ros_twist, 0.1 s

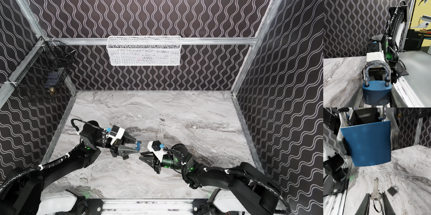R 179 19 178, 23 97 -11, 96 -24 -16, 18. L 189 39 254, -19 -98 0, -98 19 2, 37. Camera -121 -66 892, 63 0 -78, 0 -100 0

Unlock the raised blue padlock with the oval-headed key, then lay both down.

right_twist: {linear: {x: -0.010, y: -0.079, z: -0.026}, angular: {x: -0.15, y: 0.03, z: 0.04}}
right_gripper: {position: 0.000}
left_twist: {linear: {x: 0.022, y: 0.084, z: -0.020}, angular: {x: 0.23, y: 0.00, z: 0.11}}
left_gripper: {position: 0.000}
